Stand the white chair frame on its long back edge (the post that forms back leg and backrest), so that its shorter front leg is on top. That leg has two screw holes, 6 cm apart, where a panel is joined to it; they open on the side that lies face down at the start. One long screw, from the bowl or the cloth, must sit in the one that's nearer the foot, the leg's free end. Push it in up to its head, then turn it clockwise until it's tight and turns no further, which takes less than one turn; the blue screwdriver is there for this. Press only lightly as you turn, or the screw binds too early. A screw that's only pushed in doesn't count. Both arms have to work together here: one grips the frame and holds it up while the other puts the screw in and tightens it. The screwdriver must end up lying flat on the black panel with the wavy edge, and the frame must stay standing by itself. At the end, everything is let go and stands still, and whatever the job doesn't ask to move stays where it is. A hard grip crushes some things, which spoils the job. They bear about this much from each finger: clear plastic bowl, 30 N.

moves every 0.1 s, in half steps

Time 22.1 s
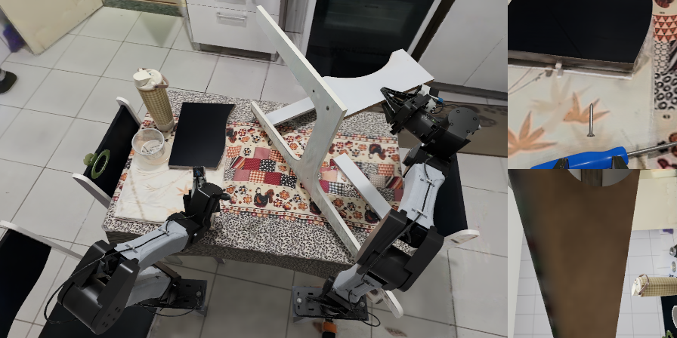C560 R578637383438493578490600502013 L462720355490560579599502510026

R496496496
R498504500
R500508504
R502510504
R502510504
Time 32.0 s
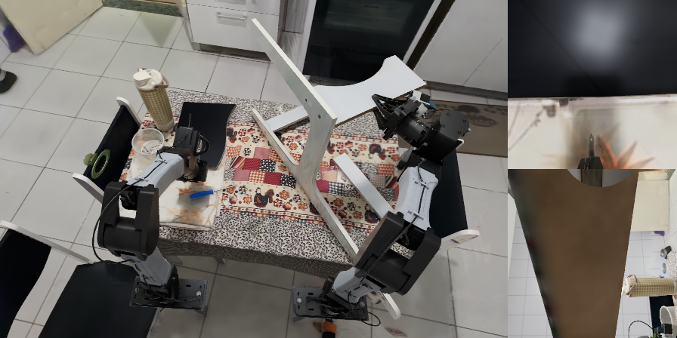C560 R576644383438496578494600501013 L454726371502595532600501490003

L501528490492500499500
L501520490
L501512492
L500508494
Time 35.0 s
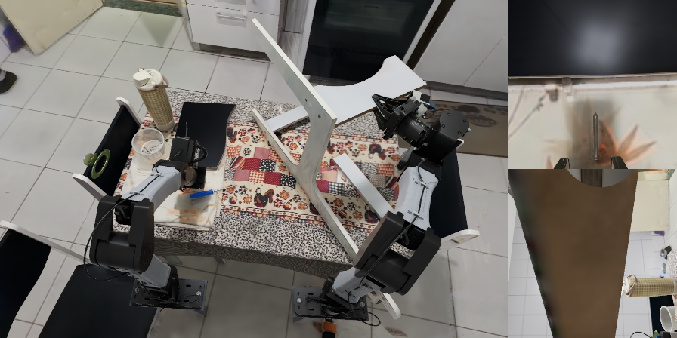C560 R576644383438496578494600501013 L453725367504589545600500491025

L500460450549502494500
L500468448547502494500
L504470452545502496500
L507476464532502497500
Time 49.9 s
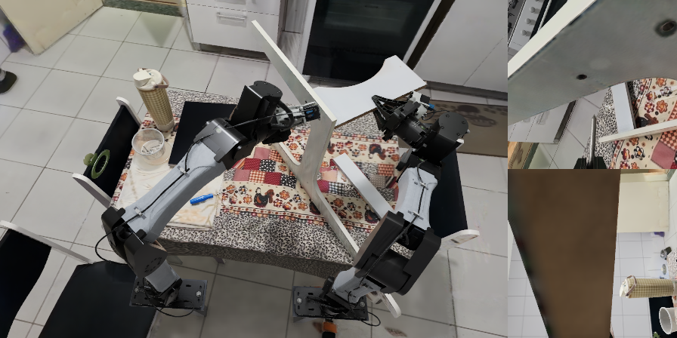C560 R576645383438496579494600501014 L522646373550549572528569433006

L501480508504494496500
L498478506504494496500
L496480506504494496500
L496480504504494496500
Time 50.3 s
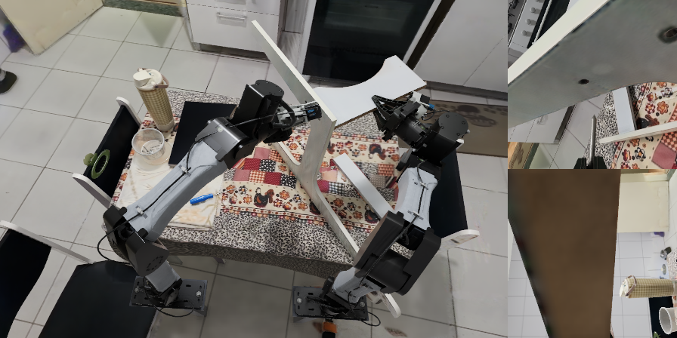C560 R576645383438496579494600501014 L522645373550549572528570434006

L498482504504494496500
L498486504504496496500
L498492502
L500494502
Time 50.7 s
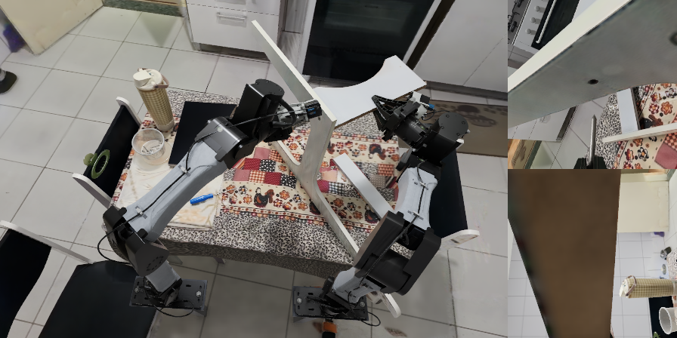C560 R576645383438496579494600501014 L522644374549547573530570435006

L500494502
hold
hold
hold
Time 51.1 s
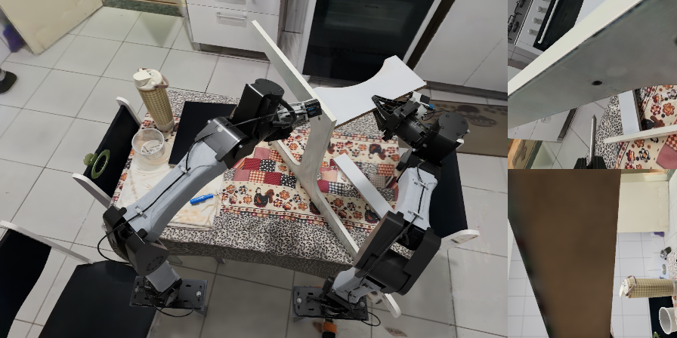C560 R576645383438496579494600501014 L522644374549547574530570436006

hold
hold
L505498492500494498500
L509496489502488496500
L511494487502486494500
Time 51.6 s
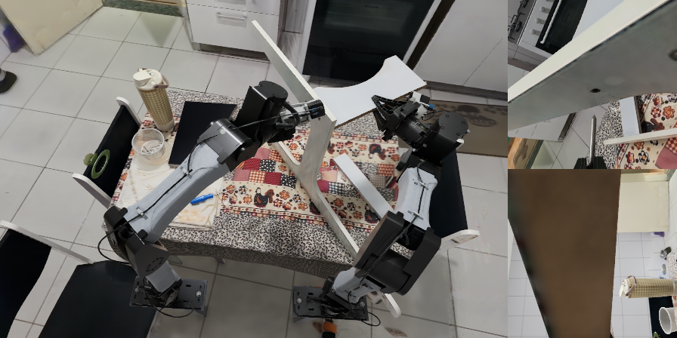C560 R576645383438496579494600501014 L524643373548545575533571437006

L503498492502486496500
L500502500500488498500
L502506506500492500500
L507506507500494500500
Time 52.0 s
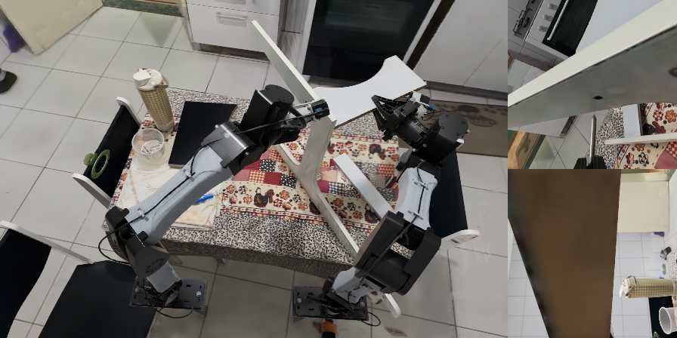C560 R576645383438496579494600501014 L525642372545543578537571440006

L511508509
L511508507
L508504505
L504500502
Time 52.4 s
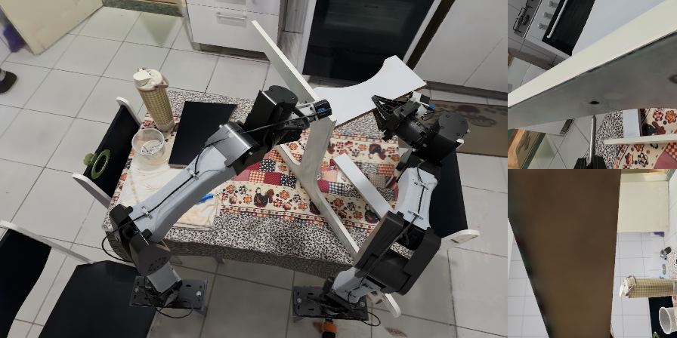C560 R576645383438496579494600501014 L526643373544543578537571440006

L504498502
hold
hold
hold
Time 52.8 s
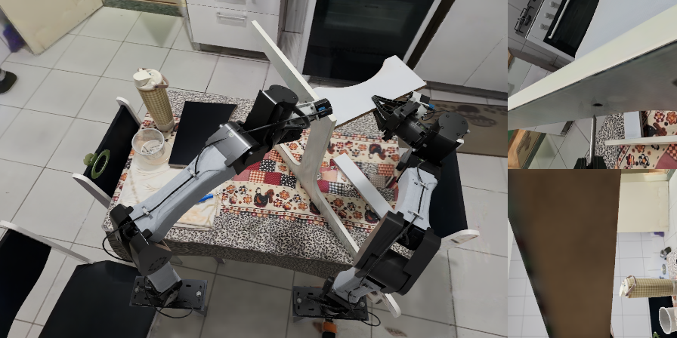C560 R576645383438496579494600501014 L526642373544543579538571440006

hold
hold
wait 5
L502502500
L506502500
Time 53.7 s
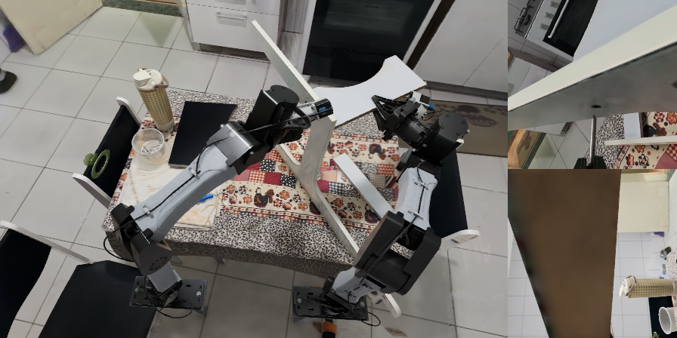C560 R576645383438496579494600501014 L526643373544543579538571440006

L508502503
L508502505
L508502505
L508500505
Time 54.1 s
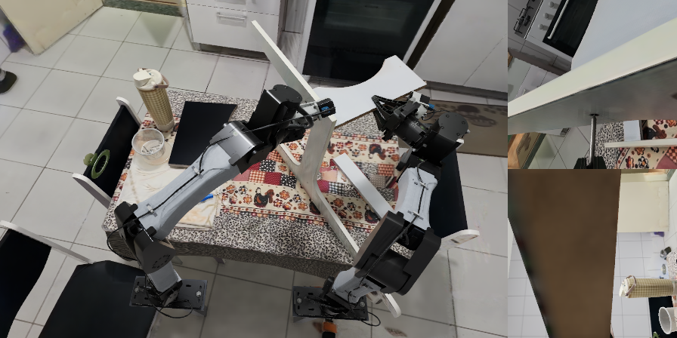C560 R576645383438496579494600501014 L528643374544543579538571440006

L504500504
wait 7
L492502495
L485502491
L485502491
L477502488
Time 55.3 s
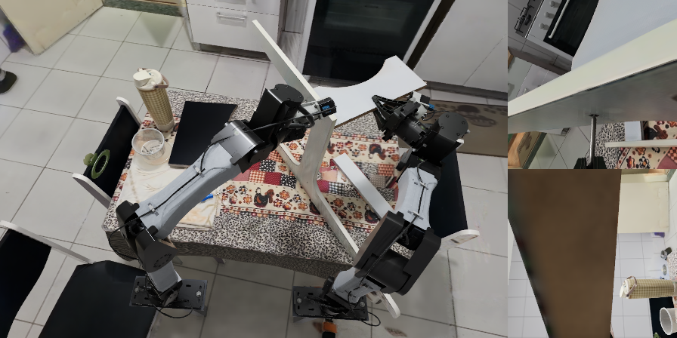C560 R576645383439496579494600501014 L528643374543543579538571440006

L471502486
L469496483
L467486483
L463482483
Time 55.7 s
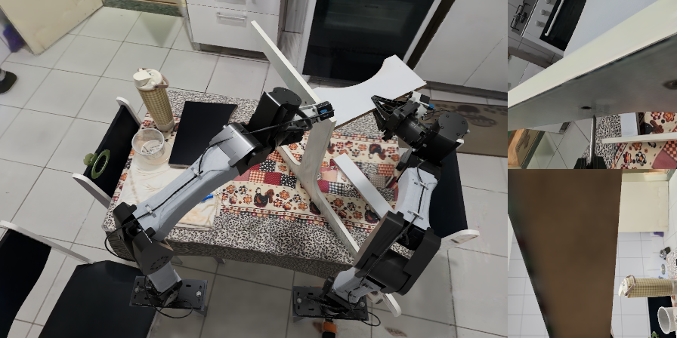C560 R576645383438496578495600502014 L527644373543545578537571439006

L461486485
L465488489
L473490492
L477492492
